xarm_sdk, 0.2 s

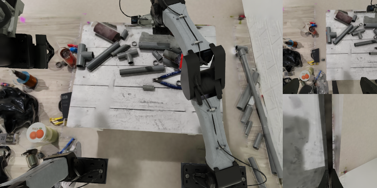R 569 -43 21, 39 1 -92, 92 1 39, 6. L 280 269 318, 48 -2 -88, -2 -100 1, 92. Camera 62 -14 727, 29 5 -96, 5 -100 -4
right.set_servo_cartesian([569.3, -43.1, 21.1, 157.0, -0.5, 90.5])
right.set_gripper_position(57)
left.set_servo_cartesian([279.9, 269.3, 318.4, 179.5, -28.6, -0.8])
left.set_gripper_position(850)

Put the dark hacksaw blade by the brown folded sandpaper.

right.set_servo_cartesian([570.9, -55.2, 15.0, 157.5, 0.5, 89.1])
right.set_gripper_position(0)
left.set_servo_cartesian([280.0, 269.2, 318.6, 179.5, -28.6, -0.8])
